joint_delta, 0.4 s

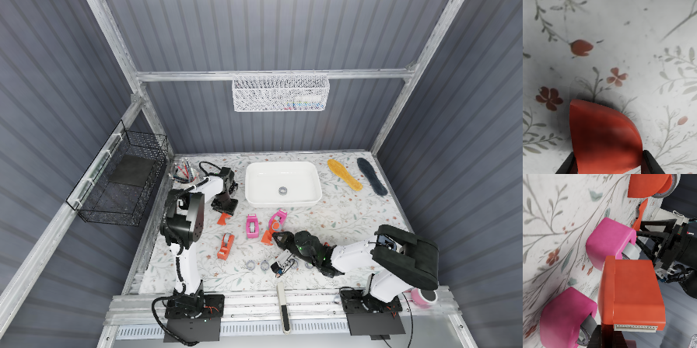R joints 60 92 23 43 12 -103, 223 12 77, 61 65 -45, 6 52 85, 9. L joints -13 115 80 -52 0 9, 366 222 21, 2 -1 -100, -38 -93 0, 46. Camera -121 66 886, 63 0 -77, -2 -100 -1

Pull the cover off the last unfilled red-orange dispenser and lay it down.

R500500500500500500491 L504503496495496505455
